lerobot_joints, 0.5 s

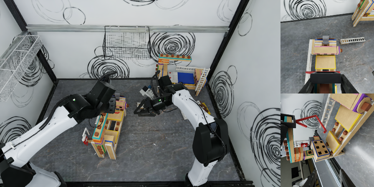R joints 18 100 87 -62 -59 7, 296 -55 232, -14 85 -51, 26 -47 -85, 36. L joints -45 86 90 -55 -25 -28, 319 84 293, 70 -12 -71, -16 -99 1, 42. Camera -131 -49 897, 64 -2 -77, -1 -100 1
{"right_j1.pos": 18.1, "right_j2.pos": 99.8, "right_j3.pos": 86.5, "right_j4.pos": -61.9, "right_j5.pos": -58.8, "right_j6.pos": 6.9, "right_grip.pos": 40, "left_j1.pos": -44.7, "left_j2.pos": 86.5, "left_j3.pos": 90.4, "left_j4.pos": -55.3, "left_j5.pos": -24.6, "left_j6.pos": -28.1, "left_grip.pos": 46}

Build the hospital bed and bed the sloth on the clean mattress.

{"right_j1.pos": 18.1, "right_j2.pos": 99.8, "right_j3.pos": 86.5, "right_j4.pos": -61.9, "right_j5.pos": -58.8, "right_j6.pos": 6.9, "right_grip.pos": 40, "left_j1.pos": -46.6, "left_j2.pos": 82.4, "left_j3.pos": 86.7, "left_j4.pos": -56.0, "left_j5.pos": -26.0, "left_j6.pos": -29.8, "left_grip.pos": 0}
